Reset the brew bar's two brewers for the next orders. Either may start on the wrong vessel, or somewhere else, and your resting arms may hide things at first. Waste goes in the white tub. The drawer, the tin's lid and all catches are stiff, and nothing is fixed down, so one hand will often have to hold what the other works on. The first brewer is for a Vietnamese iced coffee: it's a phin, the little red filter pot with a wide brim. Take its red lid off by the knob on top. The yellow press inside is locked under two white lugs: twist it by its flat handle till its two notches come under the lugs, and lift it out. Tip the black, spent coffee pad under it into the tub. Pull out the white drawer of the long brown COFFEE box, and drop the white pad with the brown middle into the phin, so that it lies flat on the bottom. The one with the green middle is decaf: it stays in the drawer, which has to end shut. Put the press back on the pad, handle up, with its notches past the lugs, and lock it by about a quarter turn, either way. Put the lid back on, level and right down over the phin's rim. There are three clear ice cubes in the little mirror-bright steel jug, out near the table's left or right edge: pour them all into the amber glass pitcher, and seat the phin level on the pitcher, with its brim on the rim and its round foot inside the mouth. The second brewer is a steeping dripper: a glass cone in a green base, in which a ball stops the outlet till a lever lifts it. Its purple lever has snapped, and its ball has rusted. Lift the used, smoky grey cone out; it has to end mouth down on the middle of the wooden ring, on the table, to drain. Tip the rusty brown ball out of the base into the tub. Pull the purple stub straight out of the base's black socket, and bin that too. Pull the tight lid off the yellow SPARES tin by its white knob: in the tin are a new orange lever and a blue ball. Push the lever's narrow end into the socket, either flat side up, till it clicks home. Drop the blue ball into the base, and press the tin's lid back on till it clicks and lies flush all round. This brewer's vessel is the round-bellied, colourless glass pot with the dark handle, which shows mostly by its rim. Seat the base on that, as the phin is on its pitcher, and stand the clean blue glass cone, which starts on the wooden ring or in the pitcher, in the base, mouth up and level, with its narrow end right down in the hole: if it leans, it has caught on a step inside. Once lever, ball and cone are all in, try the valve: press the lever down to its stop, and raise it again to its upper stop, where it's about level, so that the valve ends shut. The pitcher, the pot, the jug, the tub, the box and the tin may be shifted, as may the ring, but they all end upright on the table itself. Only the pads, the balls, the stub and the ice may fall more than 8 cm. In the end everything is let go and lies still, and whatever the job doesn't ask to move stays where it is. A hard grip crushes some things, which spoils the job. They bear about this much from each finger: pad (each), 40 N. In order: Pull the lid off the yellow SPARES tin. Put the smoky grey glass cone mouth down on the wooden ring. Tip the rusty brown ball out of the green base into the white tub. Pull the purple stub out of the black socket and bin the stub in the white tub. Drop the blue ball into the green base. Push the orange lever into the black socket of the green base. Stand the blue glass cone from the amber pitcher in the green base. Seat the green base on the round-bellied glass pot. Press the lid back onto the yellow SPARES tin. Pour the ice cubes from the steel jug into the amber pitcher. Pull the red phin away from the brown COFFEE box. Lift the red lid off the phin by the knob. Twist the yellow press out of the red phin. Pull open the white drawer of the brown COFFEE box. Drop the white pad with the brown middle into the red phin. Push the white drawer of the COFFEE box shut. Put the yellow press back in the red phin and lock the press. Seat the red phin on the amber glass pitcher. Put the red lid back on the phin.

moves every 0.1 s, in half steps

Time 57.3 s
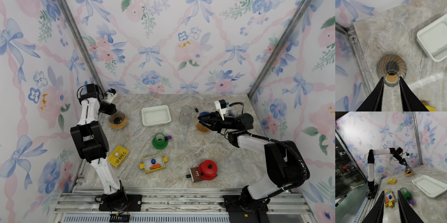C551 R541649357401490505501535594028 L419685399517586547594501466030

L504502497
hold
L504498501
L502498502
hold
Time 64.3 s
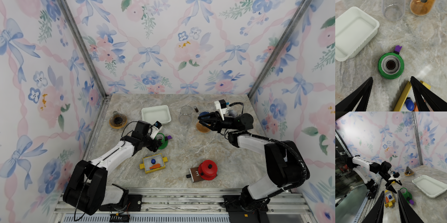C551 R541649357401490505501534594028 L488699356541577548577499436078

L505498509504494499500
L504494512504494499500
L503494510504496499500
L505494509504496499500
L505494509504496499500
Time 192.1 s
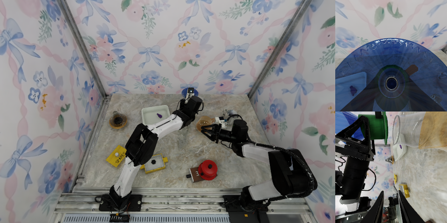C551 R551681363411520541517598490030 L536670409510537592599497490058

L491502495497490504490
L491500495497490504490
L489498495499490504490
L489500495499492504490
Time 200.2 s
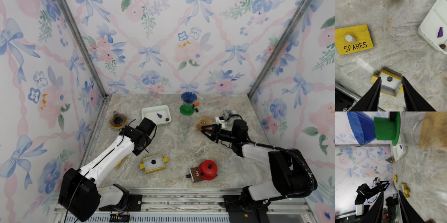C551 R551681363411520541517598490030 L466690342488594533566482573042

L442522469475500495494
L436524472475498495494
L417530470471494494500
L438524472477498497500
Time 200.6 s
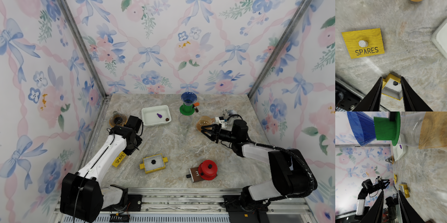C551 R551681363411520541517598490030 L455693341490596525559486579037

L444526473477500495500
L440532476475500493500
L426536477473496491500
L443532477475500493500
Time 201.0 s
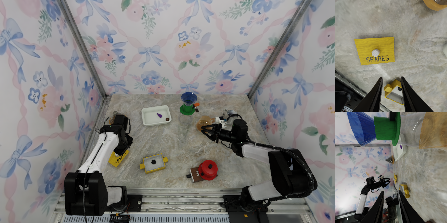C551 R551681363411520541517598490030 L444696340493598517553490584037

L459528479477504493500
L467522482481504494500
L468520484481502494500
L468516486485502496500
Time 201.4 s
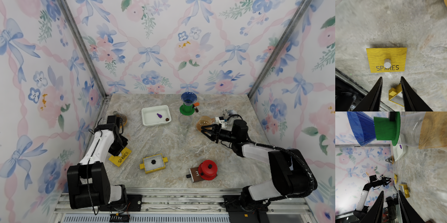C551 R551681363411520541517598490030 L438700339496599509551494586037

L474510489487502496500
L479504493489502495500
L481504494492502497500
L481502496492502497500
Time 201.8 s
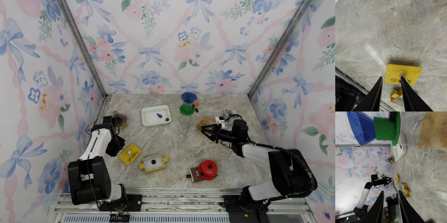C551 R551681363411520541517598490030 L435702338497600506550496587037

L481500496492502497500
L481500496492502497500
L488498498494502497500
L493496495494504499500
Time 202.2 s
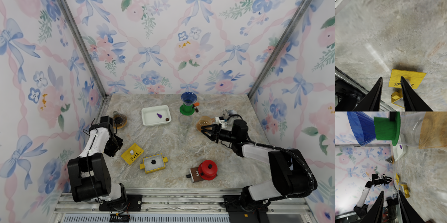C551 R551681363411520541517598490030 L433703338498600504549497587037

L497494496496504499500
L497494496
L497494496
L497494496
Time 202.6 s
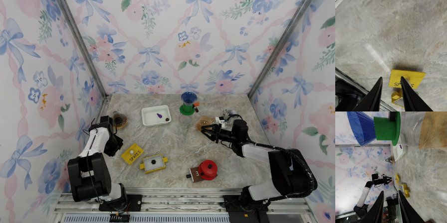C551 R551681363411520541517598490030 L432703339499600504550497587037

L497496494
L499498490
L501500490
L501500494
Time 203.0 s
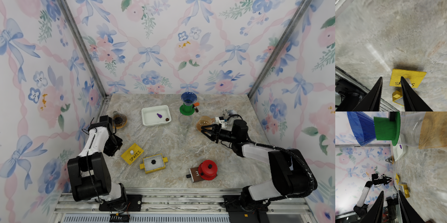C551 R551681363411520541517598490030 L432703338499600503551498586037

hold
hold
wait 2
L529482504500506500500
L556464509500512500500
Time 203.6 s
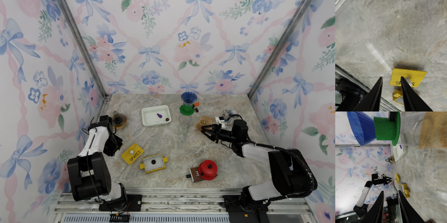C551 R551681363411520541517598490030 L433702338499600502552499585037

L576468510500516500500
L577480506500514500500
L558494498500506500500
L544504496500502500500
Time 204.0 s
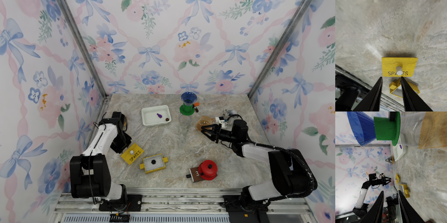C551 R551681363411520541517598490030 L445699340500600502561499579037

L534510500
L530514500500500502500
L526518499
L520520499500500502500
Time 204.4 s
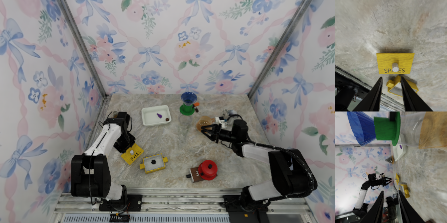C551 R551681363411520541517598490030 L449699341500600502563498578037

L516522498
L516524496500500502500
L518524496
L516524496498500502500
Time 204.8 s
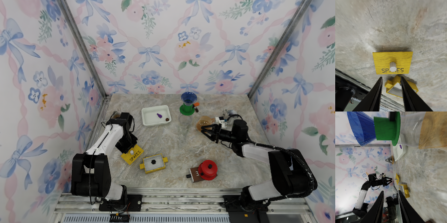C551 R551681363411520541517598490030 L451701341500600503564498577037

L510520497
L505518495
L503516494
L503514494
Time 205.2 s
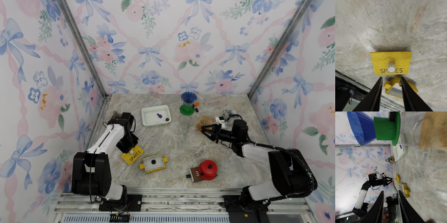C551 R551681363411520541517598490030 L452701342500600503564498577037

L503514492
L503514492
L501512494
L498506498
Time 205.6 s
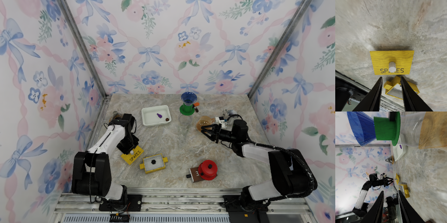C551 R551681363411520541517598490030 L453703340500600502563499577037

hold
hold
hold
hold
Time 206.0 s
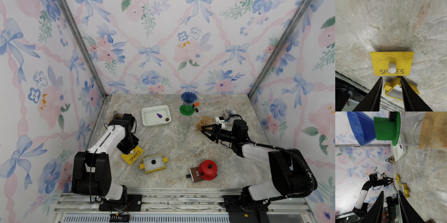C551 R551681363411520541517598490030 L452703341499600502563499578037

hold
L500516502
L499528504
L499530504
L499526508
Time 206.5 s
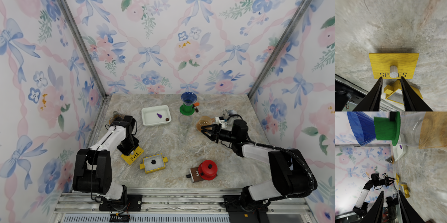C551 R551681363411520541517598490030 L452707340499600500563501578037

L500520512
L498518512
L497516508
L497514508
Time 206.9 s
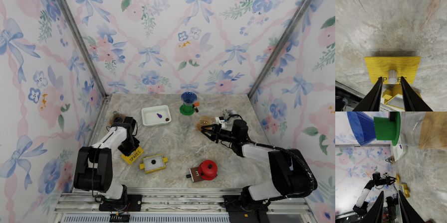C551 R551681363411520541517598490030 L452710341499600501563500578037

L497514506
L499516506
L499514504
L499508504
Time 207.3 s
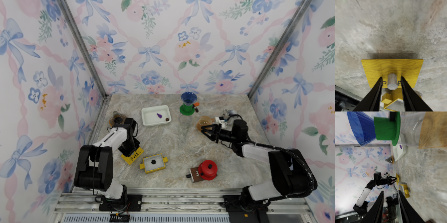C551 R551681363411520541517598490030 L452713341499600501563500578037

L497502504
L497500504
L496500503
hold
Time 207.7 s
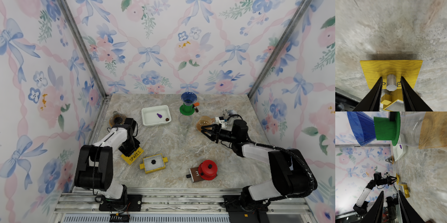C551 R551681363411520541517598490030 L453713342499600502563499578037

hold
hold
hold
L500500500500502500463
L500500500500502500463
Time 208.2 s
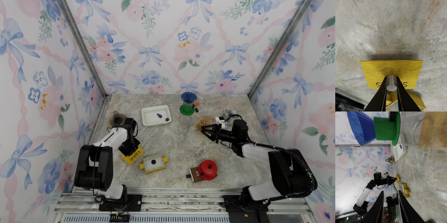C551 R551681363411520541517598490030 L453713342499600502564499577017

L500500500500502500483
L500500500500502500483
L500500500500502500483
hold
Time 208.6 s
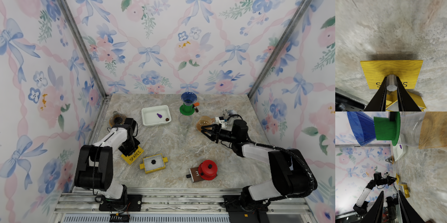C551 R551681363411520541517598490030 L452713342499600502564499577018

hold
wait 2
L500480500
L502462500
L513440494500506500490
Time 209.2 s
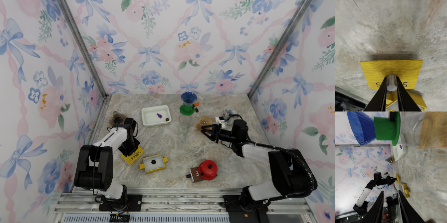C551 R551681363411520541517598490030 L452712341499600501565500576018

L527422492500512502490
L552414481501524504490
L574414466497536506490
L581432453495538509490
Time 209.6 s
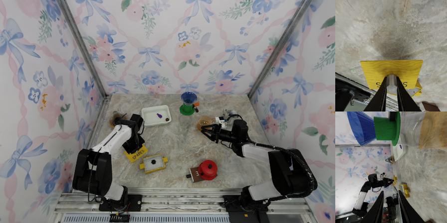C551 R551681363411520541517598490030 L462702340497600501576501565018

L576446452493536511490
L551462461495524509490
L550474465497522508490
L549484471497522508490
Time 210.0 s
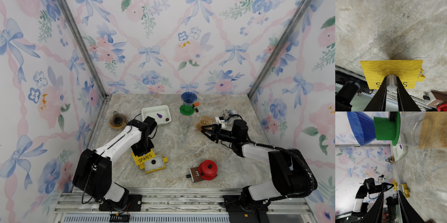C551 R551681363411520541517598490030 L472698333493600499587506549018

L551488473497522508490
L548496480499518506490
L534498485499512506490
L527500488501510504490
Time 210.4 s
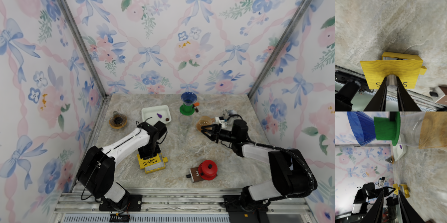C551 R551681363411520541517598490030 L479700329490599498592510537018

L523500493501508504490
L522498495503506504490
L520498497502504502490
L520498497502504502490
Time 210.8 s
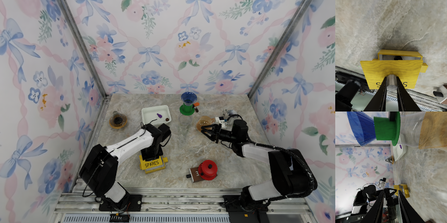C551 R551681363411520541517598490030 L482701328488599497594512532018

L520498499502504502490
L522500497502504502490
L518496500
L512492502
